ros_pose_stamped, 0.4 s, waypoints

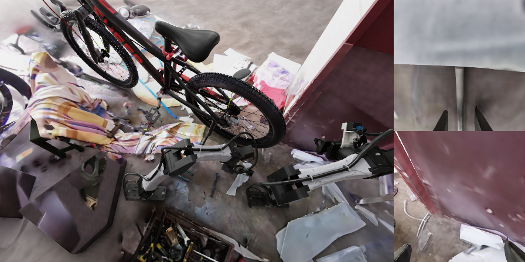R 185 -478 309, 83 -4 -56, -4 -100 1, 92. L 156 -128 17, 7 -14 -99, -89 44 -12, 25. Camera -156 38 916, 51 3 -86, 6 -100 0
right_pose: {position: {x: 0.1855, y: -0.4780, z: 0.3091}, orientation: {x: 0.882, y: -0.014, z: 0.471, w: 0.013}}
right_gripper: {position: 0.0917}
left_pose: {position: {x: 0.1564, y: -0.1278, z: 0.0165}, orientation: {x: 0.525, y: -0.847, z: 0.077, w: 0.006}}
left_gripper: {position: 0.0254}

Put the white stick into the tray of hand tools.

right_pose: {position: {x: 0.1855, y: -0.4780, z: 0.3092}, orientation: {x: 0.882, y: -0.014, z: 0.471, w: 0.013}}
right_gripper: {position: 0.0918}
left_pose: {position: {x: 0.1565, y: -0.1269, z: 0.0114}, orientation: {x: 0.525, y: -0.848, z: 0.074, w: 0.001}}
left_gripper: {position: 0.0000}
